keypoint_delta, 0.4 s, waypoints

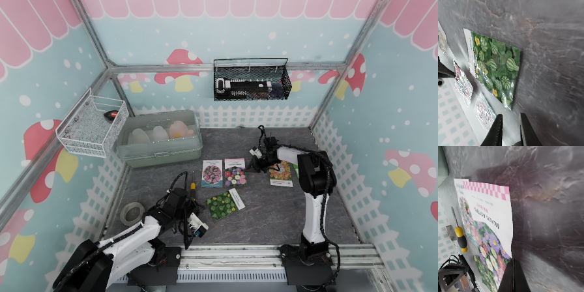R 157 849 525, -72 70 2, 70 72 1, 1. L -75 834 304, 60 71 37, -59 71 -40, 19. Camera 881, 0 78 63, 100 -1 0

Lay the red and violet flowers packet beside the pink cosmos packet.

R501521509499498490492492489 L503505497506497497512488496
